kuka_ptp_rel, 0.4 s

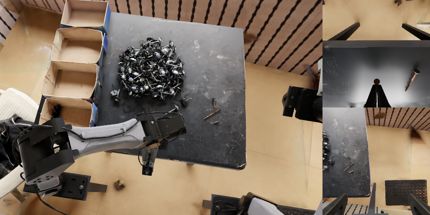R joints -14 76 99 -84 -5 -11, 274 -357 317, 48 -1 -88, -3 -100 0, 92. L joints -62 109 71 -48 -6 117, 188 14 29, 14 0 -99, -2 100 0, 2. Camera 15 -39 903, 32 4 -95, 14 -99 0

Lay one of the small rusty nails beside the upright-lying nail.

L: PTP_REL {A1 -0.01, A2 -0.07, A3 -0.28, A4 0.26, A5 -0.03, A6 -0.11}
L: GRIP(0.0)
